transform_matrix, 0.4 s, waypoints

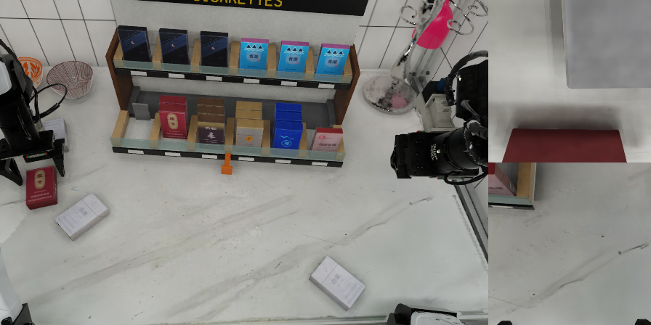R 264 -333 221, 50 -2 -87, -2 -100 1, 70. L 381 382 23, -24 -6 -97, 25 -97 -1, 83. Camera -120 3 742, 59 -7 -80, -5 -100 5
right matrix: 0.868 -0.017 0.497 0.264 -0.009 -1.000 -0.017 -0.333 0.497 0.010 -0.868 0.221; gripper: 0.070
left matrix: 0.937 0.253 -0.242 0.381 0.247 -0.967 -0.058 0.382 -0.249 -0.006 -0.968 0.023; gripper: 0.083

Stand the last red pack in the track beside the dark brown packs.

right matrix: 0.867 -0.017 0.498 0.264 -0.009 -1.000 -0.017 -0.333 0.498 0.010 -0.867 0.222
left matrix: 0.936 0.253 -0.244 0.381 0.246 -0.968 -0.058 0.382 -0.250 -0.006 -0.968 0.023; gripper: 0.043
